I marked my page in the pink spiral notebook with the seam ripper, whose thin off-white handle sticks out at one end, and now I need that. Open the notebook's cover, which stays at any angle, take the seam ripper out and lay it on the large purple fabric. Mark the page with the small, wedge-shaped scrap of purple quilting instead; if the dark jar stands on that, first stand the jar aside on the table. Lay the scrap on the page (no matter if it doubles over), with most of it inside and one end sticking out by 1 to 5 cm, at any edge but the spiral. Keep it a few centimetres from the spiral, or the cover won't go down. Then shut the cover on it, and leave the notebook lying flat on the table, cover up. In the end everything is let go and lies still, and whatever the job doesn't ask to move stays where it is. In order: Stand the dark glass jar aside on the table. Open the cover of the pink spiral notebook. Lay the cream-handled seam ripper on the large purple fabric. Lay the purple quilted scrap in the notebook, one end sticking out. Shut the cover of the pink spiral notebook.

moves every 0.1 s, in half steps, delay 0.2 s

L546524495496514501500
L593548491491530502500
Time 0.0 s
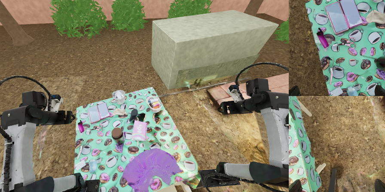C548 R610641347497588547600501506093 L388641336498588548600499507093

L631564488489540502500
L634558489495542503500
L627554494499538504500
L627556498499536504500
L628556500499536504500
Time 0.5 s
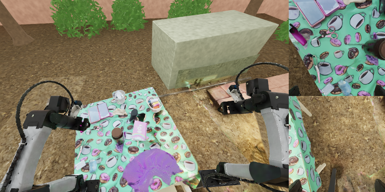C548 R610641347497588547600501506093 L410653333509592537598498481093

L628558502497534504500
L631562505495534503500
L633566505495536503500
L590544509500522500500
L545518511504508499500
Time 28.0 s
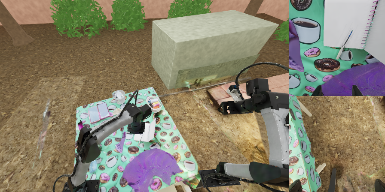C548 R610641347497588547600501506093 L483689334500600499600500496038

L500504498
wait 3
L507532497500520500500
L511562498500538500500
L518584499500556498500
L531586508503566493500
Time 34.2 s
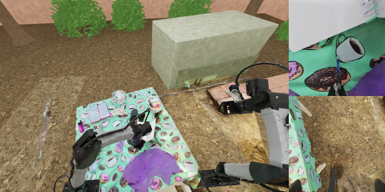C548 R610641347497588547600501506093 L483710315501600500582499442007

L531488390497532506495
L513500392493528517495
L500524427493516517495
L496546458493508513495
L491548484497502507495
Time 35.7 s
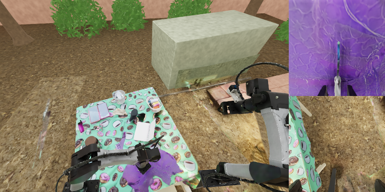C548 R610641347497588547600501506093 L490716292499600499565500424026

L491432504500496500500
L461422531500478500500
L442418560501460496500
L414430589501444494506
L392452595500436498506
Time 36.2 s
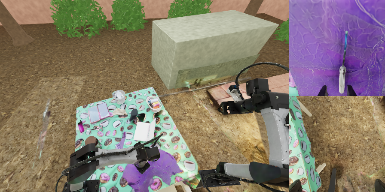C548 R610641347497588547600501506093 L487712293497600498569501427026

L383470590498434502506
L385474588498434500500
L391470589500434498505
L393468591500434498500
L430472558500456498500
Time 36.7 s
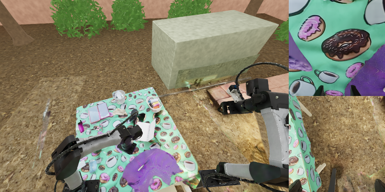C548 R610641347497588547600501506093 L463705317498600498595501469036

L465478524500478498500
L496478499502494498500
L505478493
L505478495
L503478496
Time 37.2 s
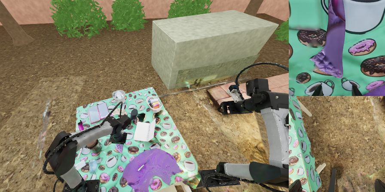C548 R610641347497588547600501506093 L454705324498600497599501489037

L502480498
L504484501
L504492503
L504496503
L503498505
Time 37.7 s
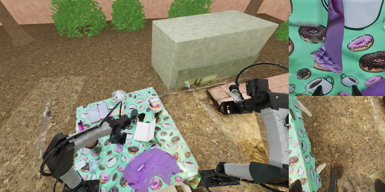C548 R610641347497588547600501506093 L454702323499600498599501489037

L504498503
hold
hold
hold
hold
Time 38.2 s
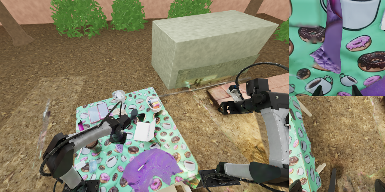C548 R610641347497588547600501506093 L454702324499600498599501489037

L501536486500502500496
L503570472
L502594470
L502596480
L508576502
L507564507
L504546503
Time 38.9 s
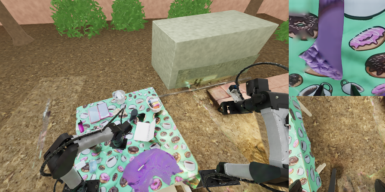C548 R610641347497588547600501506093 L454713319499600498599501488034

L500534500
L497526495
L493526493
L490526490
L490526490495500503500
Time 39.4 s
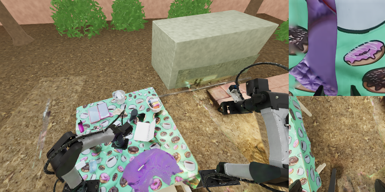C548 R610641347497588547600501506093 L456716321501600500599499488034

L490522490495500503466
L495514495498500502466
L500504500500500500486
L498502500500500500493
L498502498498500500493
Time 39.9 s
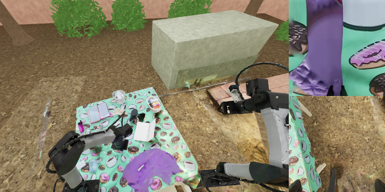C548 R610641347497588547600501506093 L455719319499600498599500488009

L498502498498500500493
L498490500519500498493
L500476502542500496493
L498442508542500496493
L502412521533500496493
L505382546523496496493
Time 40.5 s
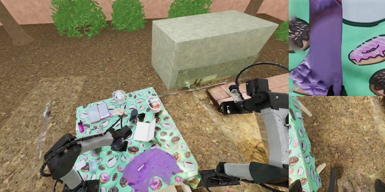C548 R610641347497588547600501506093 L455718318501600507599500487009

L506364552516496499493
L503358558510496500493
L493360556506498503493
L486366552503500507493
L484374550498502508493
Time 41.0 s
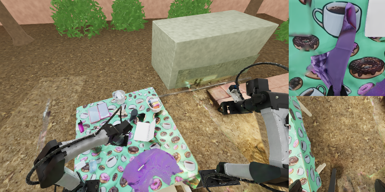C548 R610641347497588547600501506093 L459696327505598519599497488009

L482420529496504509493
L478460508496504511493
L478486490494504511493
L483490493497504507493
L490486500
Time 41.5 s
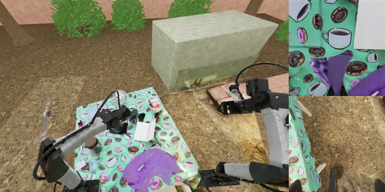C548 R610641347497588547600501506093 L459682334504598519599498489009

L495482505
L497482507
L498484508
L497490506
L497494504
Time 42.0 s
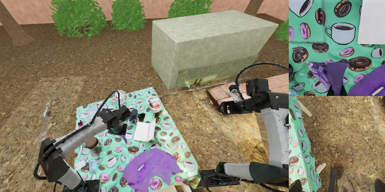C548 R610641347497588547600501506093 L458681333502599517599500487009

L498494502
L500494502
L500494500
L500496500
L500496500
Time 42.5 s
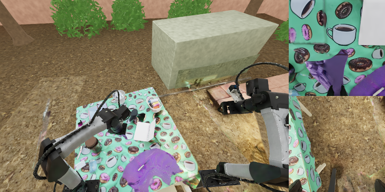C548 R610641347497588547600501506093 L457681333501598517599501487009

L500496500
hold
hold
hold
hold
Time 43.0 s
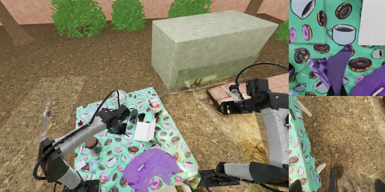C548 R610641347497588547600501506093 L457680333502598518599500487009

hold
hold
hold
hold
hold
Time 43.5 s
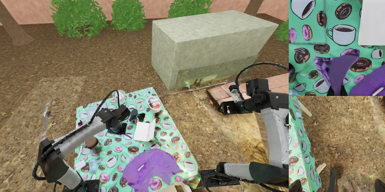C548 R610641347497588547600501506093 L457680333502598518599500487009

hold
hold
hold
hold
hold
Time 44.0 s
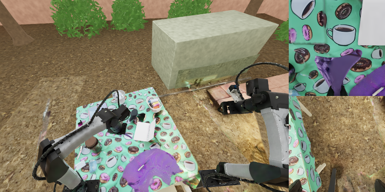C548 R610641347497588547600501506093 L457680333502598518599500487009

hold
hold
hold
hold
hold
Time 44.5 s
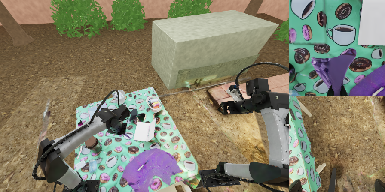C548 R610641347497588547600501506093 L457680333502598518599500487009

hold
hold
hold
hold
hold
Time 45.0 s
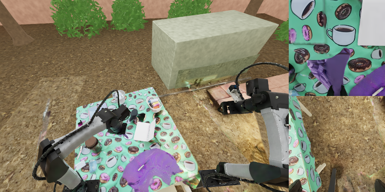C548 R610641347497588547600501506093 L457680334502598518599500487009

hold
hold
hold
hold
hold
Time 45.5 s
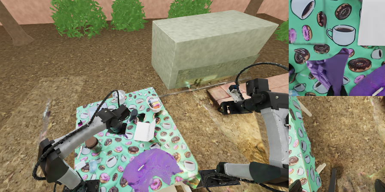C548 R610641347497588547600501506093 L457680334502598518599500487009

hold
hold
hold
hold
hold
